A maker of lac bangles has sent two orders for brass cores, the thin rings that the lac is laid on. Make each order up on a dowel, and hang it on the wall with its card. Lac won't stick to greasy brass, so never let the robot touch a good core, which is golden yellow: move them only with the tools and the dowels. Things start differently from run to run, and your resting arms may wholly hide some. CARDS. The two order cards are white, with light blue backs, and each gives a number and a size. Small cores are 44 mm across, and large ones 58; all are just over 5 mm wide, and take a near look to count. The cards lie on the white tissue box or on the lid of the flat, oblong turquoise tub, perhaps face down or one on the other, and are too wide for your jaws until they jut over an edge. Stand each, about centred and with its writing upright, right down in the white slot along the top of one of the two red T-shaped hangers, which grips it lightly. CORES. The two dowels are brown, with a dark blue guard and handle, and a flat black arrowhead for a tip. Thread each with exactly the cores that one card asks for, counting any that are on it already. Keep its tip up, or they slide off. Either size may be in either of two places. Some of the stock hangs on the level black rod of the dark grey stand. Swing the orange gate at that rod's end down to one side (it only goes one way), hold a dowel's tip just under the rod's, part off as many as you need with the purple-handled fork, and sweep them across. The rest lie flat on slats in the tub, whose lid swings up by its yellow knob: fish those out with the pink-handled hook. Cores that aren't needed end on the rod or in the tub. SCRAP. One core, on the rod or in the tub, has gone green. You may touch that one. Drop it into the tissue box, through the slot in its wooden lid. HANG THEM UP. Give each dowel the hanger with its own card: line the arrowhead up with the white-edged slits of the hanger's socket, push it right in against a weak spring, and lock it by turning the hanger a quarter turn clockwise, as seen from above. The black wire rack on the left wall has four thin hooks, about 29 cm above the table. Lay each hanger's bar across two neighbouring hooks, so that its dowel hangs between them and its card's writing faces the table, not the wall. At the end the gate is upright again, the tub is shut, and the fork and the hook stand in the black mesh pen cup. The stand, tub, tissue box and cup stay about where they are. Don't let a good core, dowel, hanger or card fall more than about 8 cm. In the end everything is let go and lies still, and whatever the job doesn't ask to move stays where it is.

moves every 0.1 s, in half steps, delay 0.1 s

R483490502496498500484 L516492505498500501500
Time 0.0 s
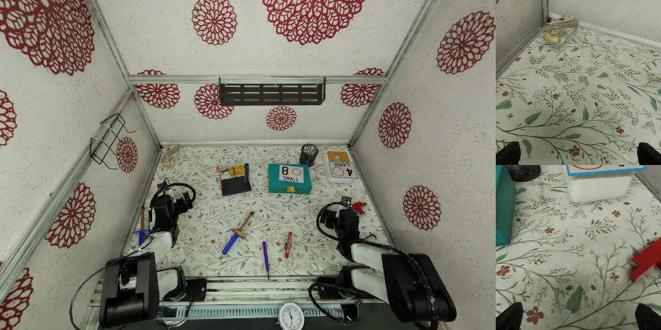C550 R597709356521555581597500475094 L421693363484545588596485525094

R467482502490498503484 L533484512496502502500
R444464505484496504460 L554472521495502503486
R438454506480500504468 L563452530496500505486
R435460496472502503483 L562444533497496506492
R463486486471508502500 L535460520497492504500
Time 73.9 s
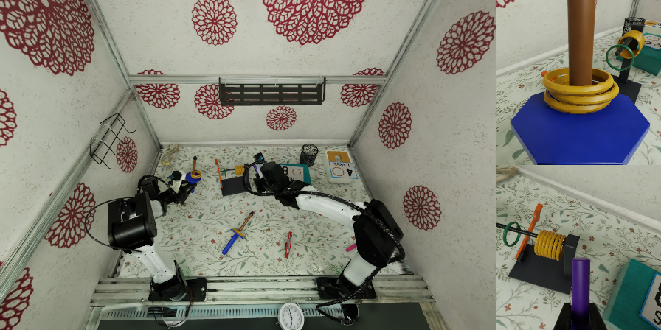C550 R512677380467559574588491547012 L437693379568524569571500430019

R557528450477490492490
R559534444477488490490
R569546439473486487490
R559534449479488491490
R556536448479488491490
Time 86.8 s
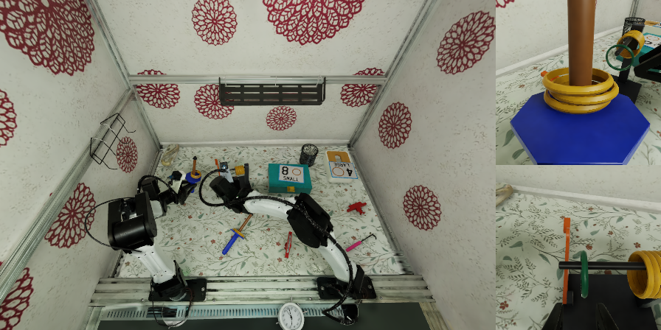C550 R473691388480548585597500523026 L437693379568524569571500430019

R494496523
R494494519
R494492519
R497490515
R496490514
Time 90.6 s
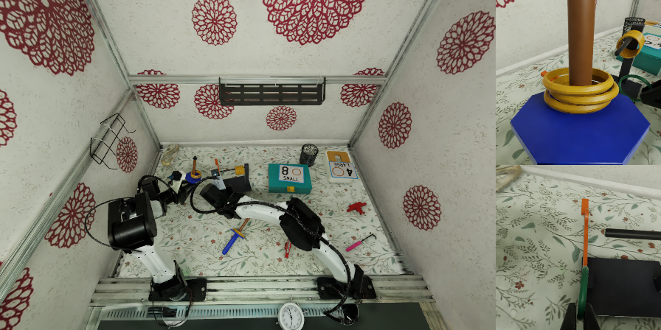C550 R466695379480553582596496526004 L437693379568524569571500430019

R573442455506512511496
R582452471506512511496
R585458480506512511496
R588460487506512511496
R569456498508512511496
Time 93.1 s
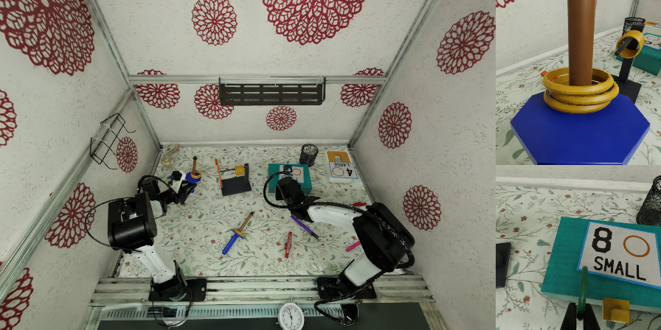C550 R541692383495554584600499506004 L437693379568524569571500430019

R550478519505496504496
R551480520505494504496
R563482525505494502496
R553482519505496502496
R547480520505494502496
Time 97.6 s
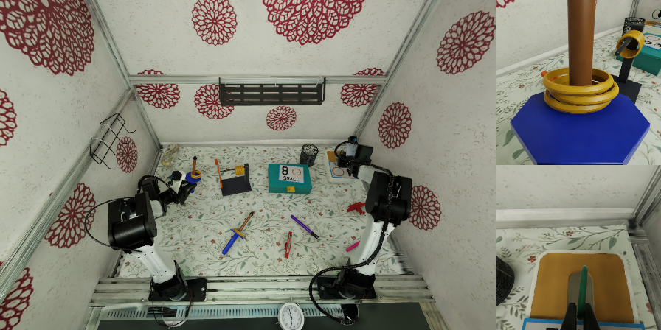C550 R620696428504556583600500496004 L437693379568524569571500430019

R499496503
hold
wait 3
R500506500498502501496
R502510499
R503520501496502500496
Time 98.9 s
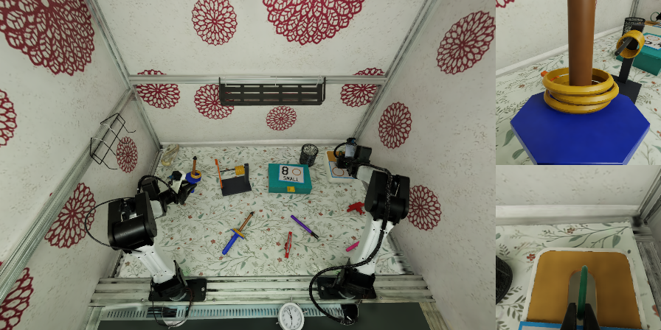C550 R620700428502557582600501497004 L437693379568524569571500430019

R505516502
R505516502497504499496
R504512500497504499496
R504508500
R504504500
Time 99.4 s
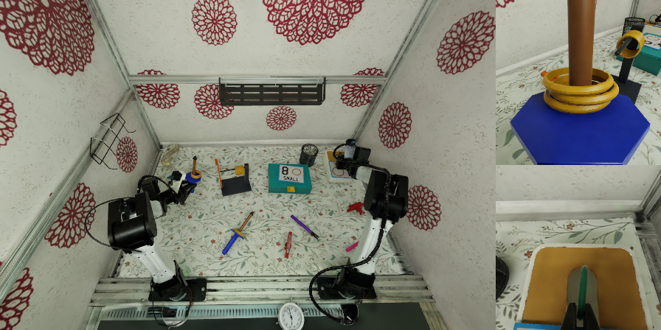C550 R620702429502558581600501497004 L437693379568524569571500430019

R504502500
R504502500
R504502500
R504502500
R504502500
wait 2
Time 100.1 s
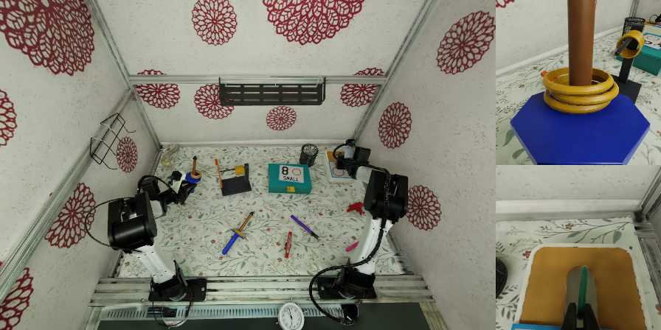C550 R621703429503558581600500496004 L437693379568524569571500430019

hold
hold
hold
hold
R497502499498500501518
R497500499498500501518
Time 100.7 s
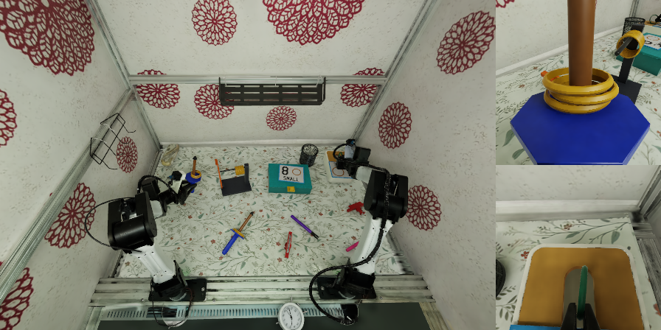C550 R621702429504558581600500495006 L437693379568524569571500430019

R497502499498500501514
R498504496
R498506496
R498506496
R500506496
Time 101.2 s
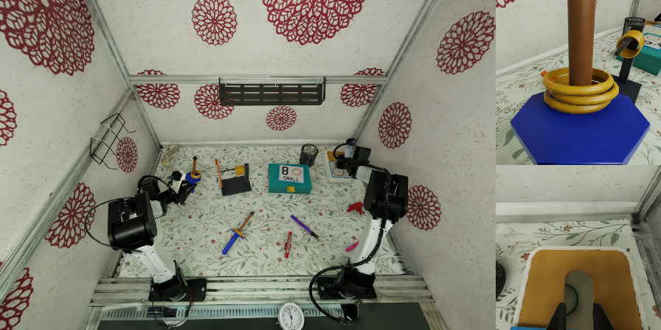C550 R621702429504558582600500495021 L437693379568524569571500430019

R500504496
R499504498
hold
R499490498
R501476497
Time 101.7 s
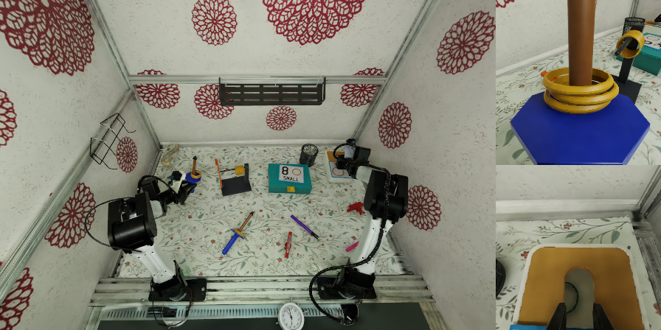C550 R621703429504559581600500495021 L437693379568524569571500430019

R500450500
R501420502
R500412504505500497500
R500414500508500498500
R499428498508500498500
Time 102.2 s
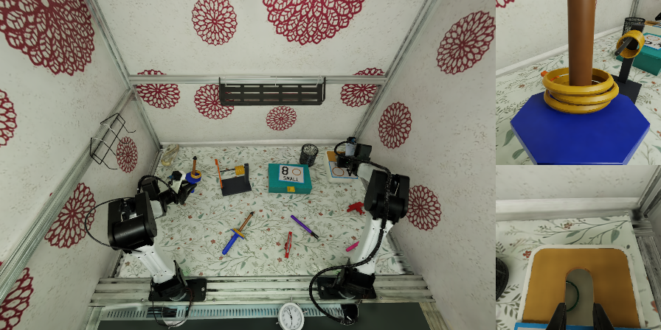C550 R621700429503561579600501495021 L437693379568524569571500430019

R499444498508500498500
R498452501508500498500
R498452501508500498500
R501450502510500497500
R501450502510500497500
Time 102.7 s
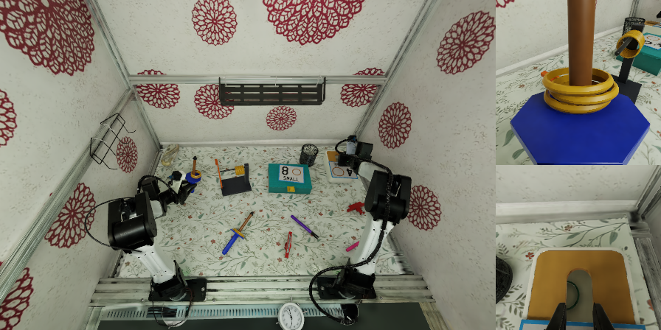C550 R621698428503562578600501495021 L437693379568524569571500430019

R501452502510500497500
R499464503507500496500
R501484502
hold
R501506502
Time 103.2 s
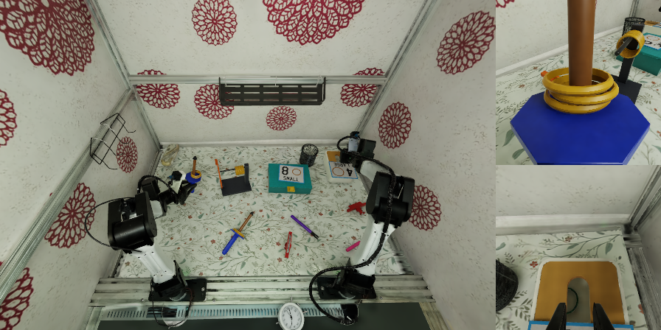C550 R621691428504558581600500494021 L437693379568524569571500430019

R501506502
R501506502
R501506502
R498506501
R498506501
R501506502
R501506502
R501506502
R500506500
R500508500
R500508500
R488512486493496499500
R477514474487492498500
R459520452479488495500
R439522431471482493500
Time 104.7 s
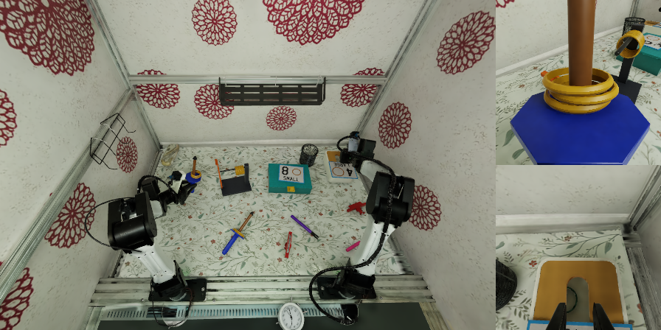C550 R621691428505559580600499495021 L437693379568524569571500430019

R429518420469480489500
R428506416469478489505
R432506414468478487505
R436514409467480488500
R434522406464480487500
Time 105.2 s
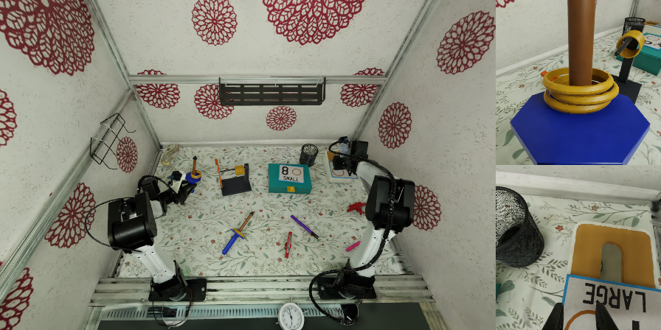C550 R608694417499571570600494508026 L437693379568524569571500430019

R434526401462480488500
R435524403462480488500
R437522402462480488505
R438522399462480488505
R439524397462480488500
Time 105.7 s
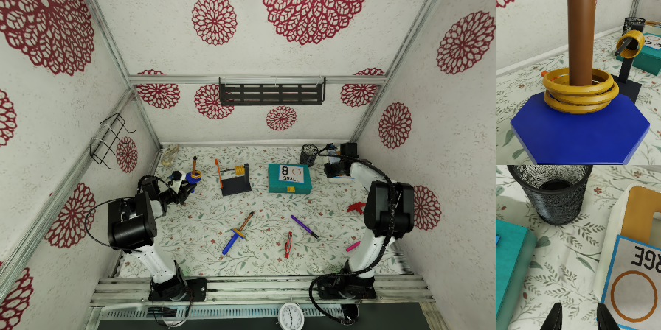C550 R595697404497583555597489522029 L437693379568524569571500430019

R440524394462480488500
R441522393462480488500
R444522394462482488500
R446522393461482487500
R448522392461482487500
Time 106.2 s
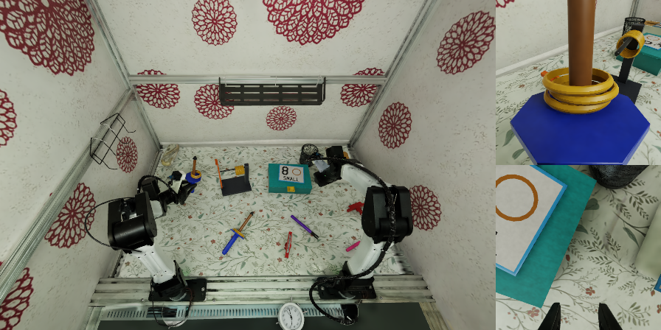C550 R582701391496592539592488536030 L437693379568524569571500430019

R449520391461482487500
R451520390459482487506
R450518388459482486506
R453516389459484486500
R454516391460484485500
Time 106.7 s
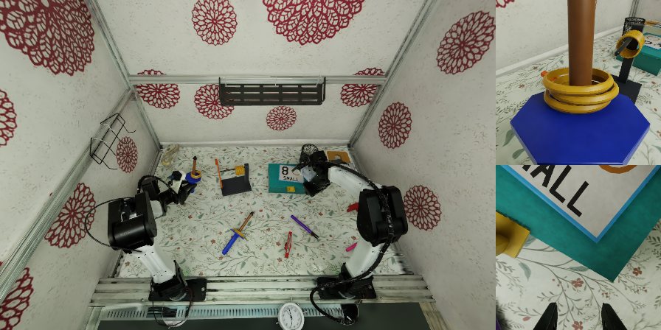C550 R569704377499598521585490551036 L437693379568524569571500430019

R456514394461486487500
R461514401461488487500
R476512420468494487500
R483514430471496488505
R488514434471498488505
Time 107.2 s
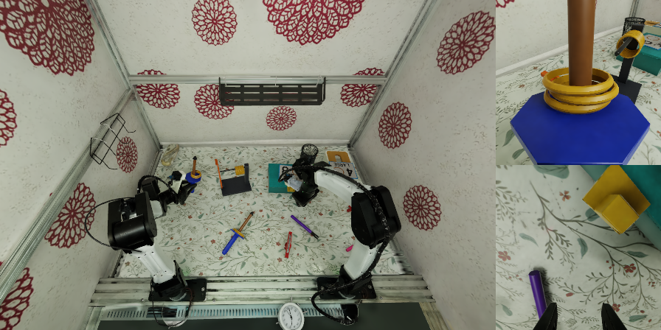C550 R558706364503600506578493562037 L437693379568524569571500430019

R489512436472498490500
R491510439474498489500
R495508444477498490500
R498508449477498492500
R500508453479500491500
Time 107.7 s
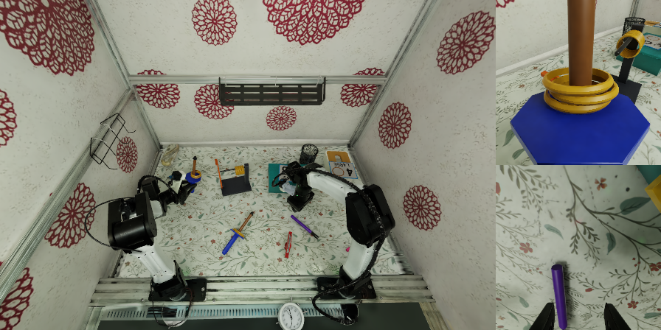C550 R554708358507600499575496566040 L437693379568524569571500430019

R502506456480500492500
R502506456480500492500
R501504454480500492500
R502504456480500492500
R505504459482500491500
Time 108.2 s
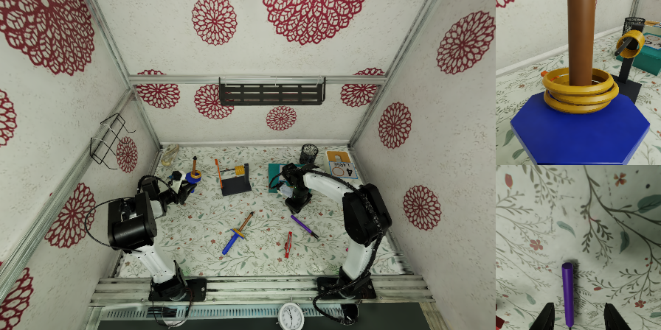C550 R552708356508600496574496568040 L437693379568524569571500430019

R510504463485502492500
R512502467486504494500
R512502467486504494500
R512502467486502494500
R511502469486502494500
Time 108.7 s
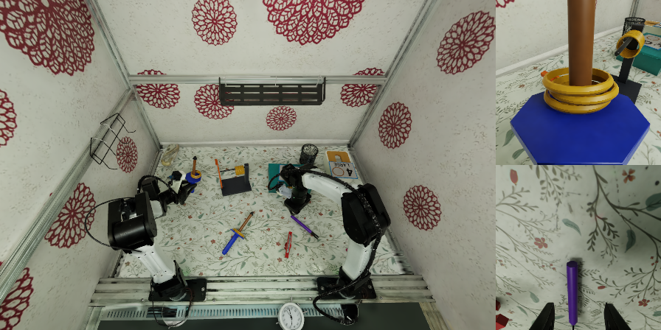C550 R552708354509599494574497568040 L437693379568524569571500430019

R508504476489502497500
R505504484492500497500
R502504490
R501504493
R500502496
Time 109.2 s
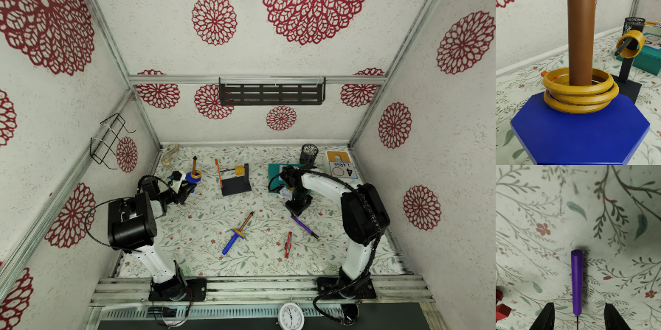C550 R553709351512599489574499567040 L437693379568524569571500430019

R499502498
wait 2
R501512497
R503520496
R503536496
R499544503
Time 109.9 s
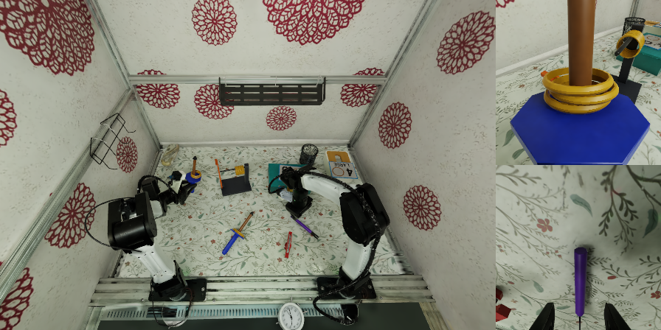C550 R554711349512598487574500567040 L437693379568524569571500430019

R497542508
R495536512506500503500
R492528515507500505500
R492524515507500505500
R494522514506500503500
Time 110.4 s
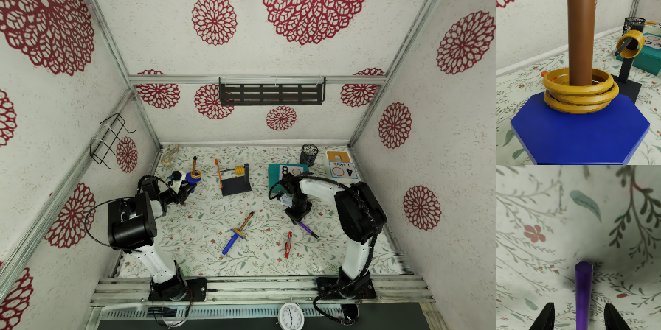C550 R555718348513598486574500567040 L437693379568524569571500430019

R496520514506500503500
R495520512
R495514512
R495512512
R495510512
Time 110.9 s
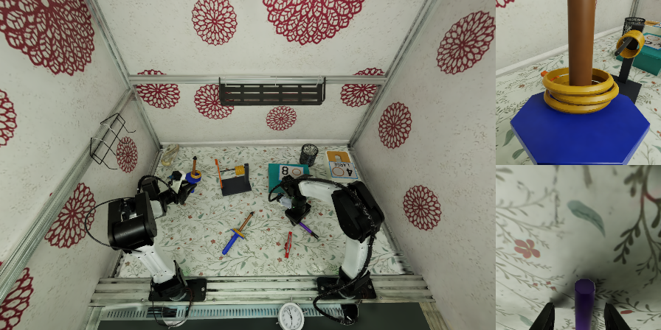C550 R554722348512598487574500567040 L437693379568524569571500430019

R497508511
R497506508
R497504508
R497504508
R497504508
R497504508
R497504508
R497504508
R497504508
R497504508
R499504507
R499504507
R498504505
R498504505
R498504505
R498504505
R498504505
R498504505
R498504505
R498504505
R497504511
R494506514
R495506516505500502500
R493506517
R493506517
R493506517
R493506517
R493506517
R493506517
R493506517
R493506517
R493506517
R493506517
R493506517
R493506517
R493506517
R493506517
R493506517505500502460 L515498499500494500490
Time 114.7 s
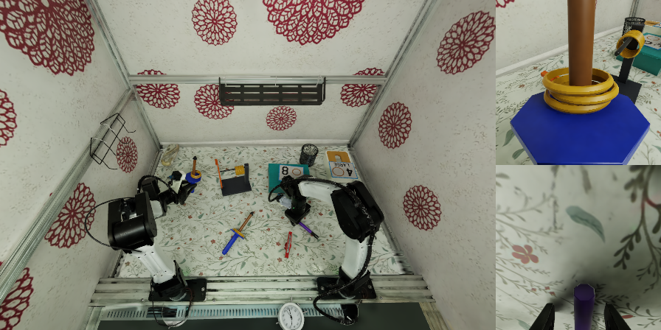C550 R554722349512598487574500567040 L437693379568524569571500430019

R493506517505500502460 L530498498499488498490
R496506514503500501482 L554494494499474498490
R498506513503500501489 L573480498503466501490
R498506513503500501488 L564466505508462503490
R496506514503500501489 L555458514513454502490
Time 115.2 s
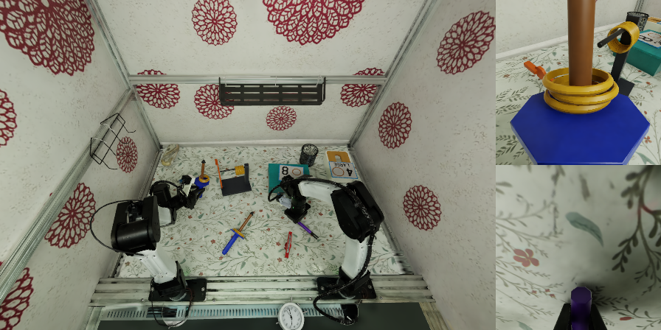C550 R554722349511599488574500567012 L448697375564529572575495435019

R495506512 L548458518512448501490
R495506512 L523466517511454499490
R495506512 L501466520512464498490
R497506511 L478466523512468498490
R497486511 L478470518512476498490
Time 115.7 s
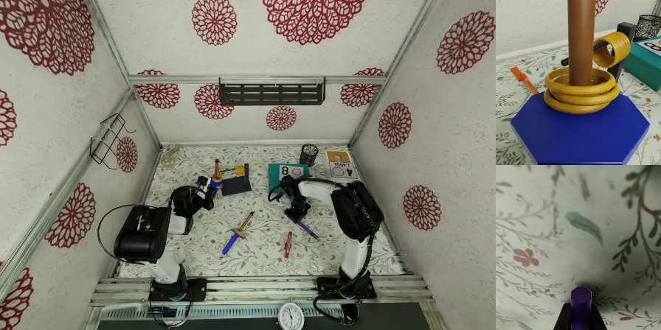C550 R554722349511599488574500567012 L460695375551529581585497448019

R497468511 L485472510511484499490
R497438511 L492472506512490501490
R497410511 L495472507512494501490
R499388503 L498472505512494501490
R503388494 L498472505512496501490
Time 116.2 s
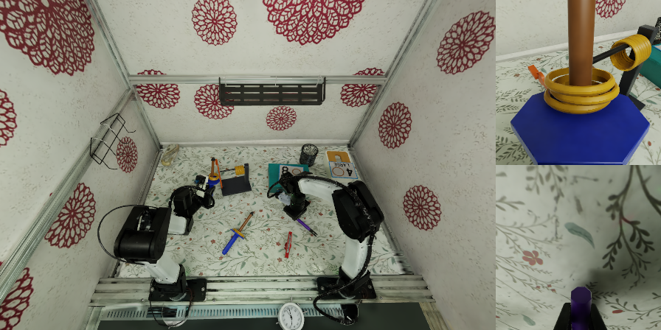C550 R552718352510599490574499567012 L458695376545529585589497454019

R509396486 L497474504511496499490
R511424483 L497480504509498500490
R511446483 L498490501
R503452492503500501490
R490446503512502505490
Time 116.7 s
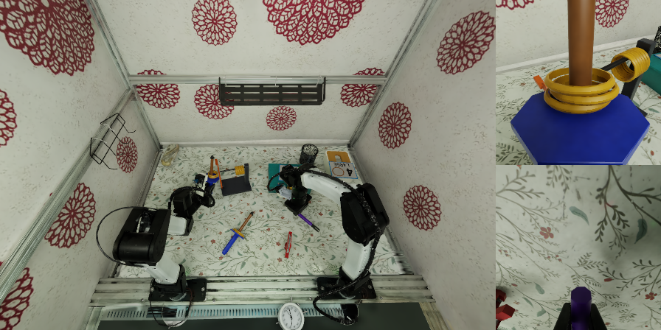C550 R552708352511599489574499567012 L458691377543525587590500456019

R469428523525506514490
R453412539537510519490
R454418538535508520490
R447418541538510521490
R446418544541512521490
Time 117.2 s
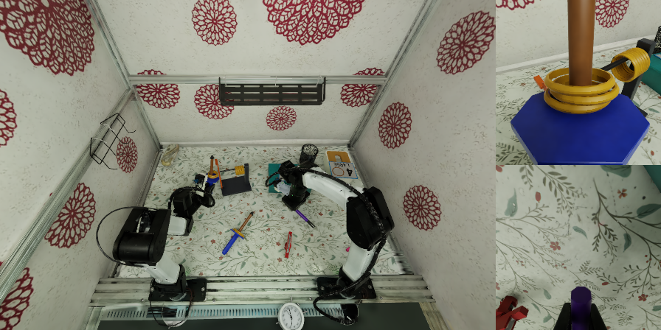C550 R546701356504600502576496565012 L458691377543525587590500456019

R454426538535512520490
R448414548542512523490
R447406553545514526490
R453414548541512521490
R448408552546512523490
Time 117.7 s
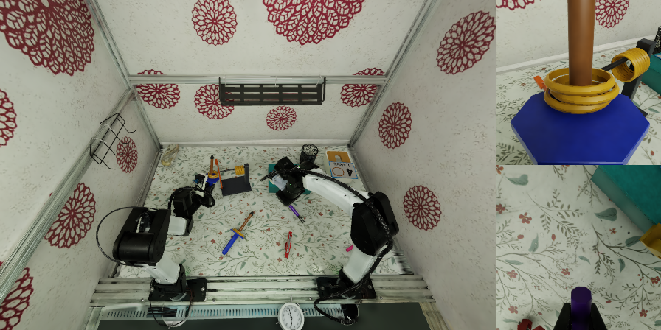C550 R538695361494598517579494560012 L458691377543525587590500456019

R447402558549514524490
R455408551543514522490
R450400556547514525490
R448392559551516528490
R456398553546514523490
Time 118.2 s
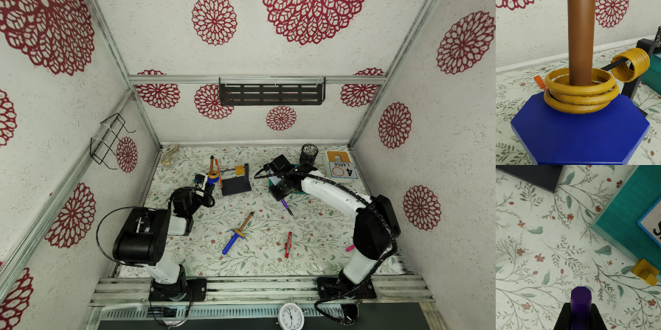C550 R528688369486592537583491554012 L458691377543525587590500456019

R450390556550516526490
R447382562553516528490
R455388556548516527490
R449382558552516529490
R447376562554518530490
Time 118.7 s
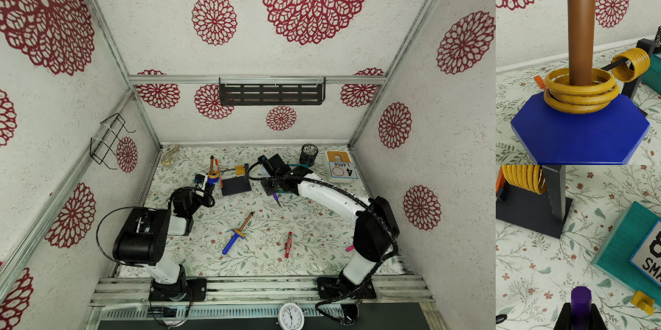C550 R520681375480582553587489549012 L458691377543525587590500456019

R456386555548516527490
R451384557550516530490
R449386563553518531490
R456398555546516528490
R450396556547516529490
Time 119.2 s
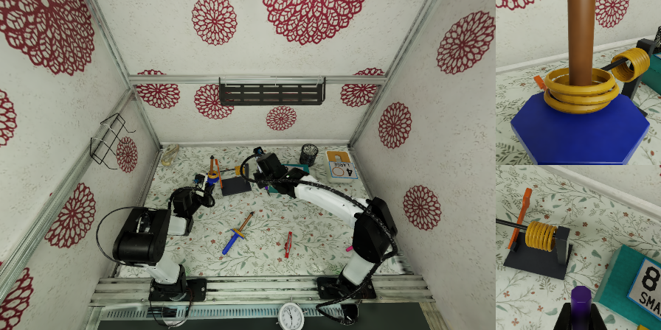C550 R510670383475564573591489541012 L458691377543525587590500456019

R448386559550516530490
R456390553544516529490
R451384553548516531490
R452380555552518534490
R460388548545516530490
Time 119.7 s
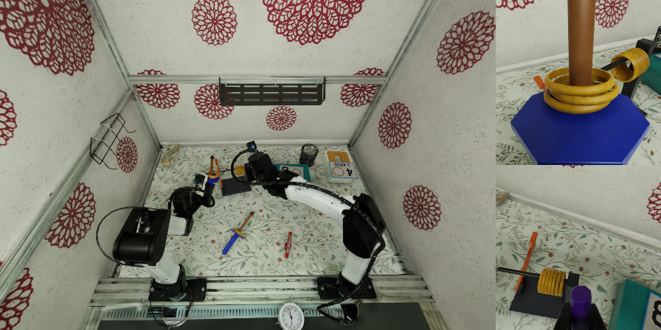C550 R501663391473545585594491534012 L458691377543525587590500455019

R461388546545516530490
R465388541544514529490
R466386538544514529490
R478400527536512522490
R483418523534512521490
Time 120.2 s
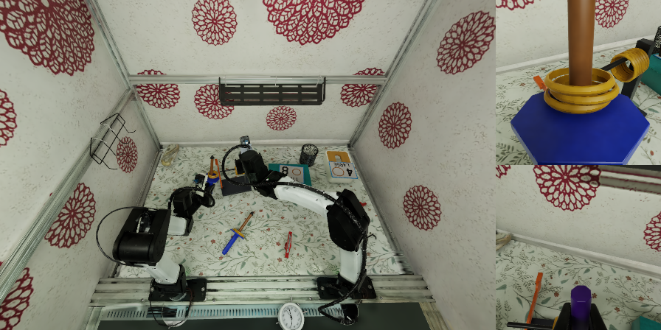C550 R493656398473528592596496529012 L458691377543525587590500455019

R486430521531510520490
R489438517527510517490
R495448512522508516490
R500448504518506513490
R502454504515506512490
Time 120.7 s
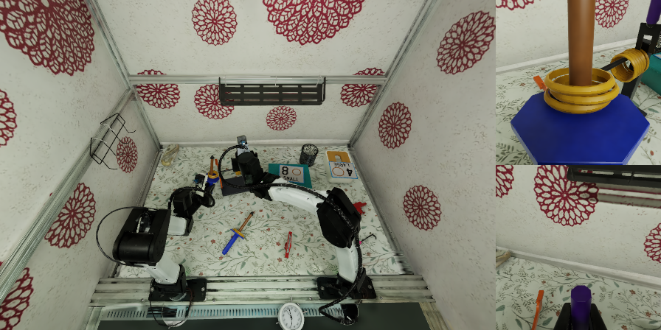C550 R490655401475518595597498526012 L458691377543525587590500455019

R503466501512506510490
R504478500511504508490
R504482500510504506490
R504480500509504504490
R503474501507504505490
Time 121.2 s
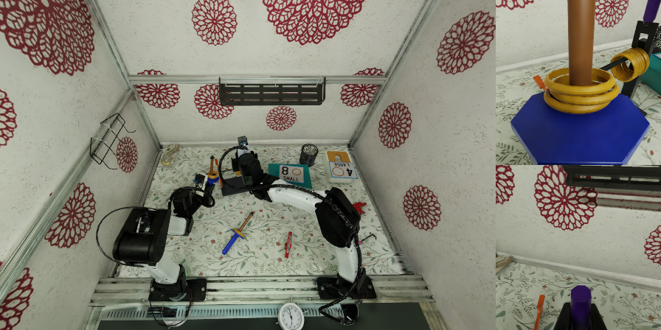C550 R490655401475515596597499526012 L458691377543525587590500455019

R503468501508504507490
R504468500508504507490
R504468500508504507490
R504470500507504505490
R504470500507504505490
R504472500507504505490
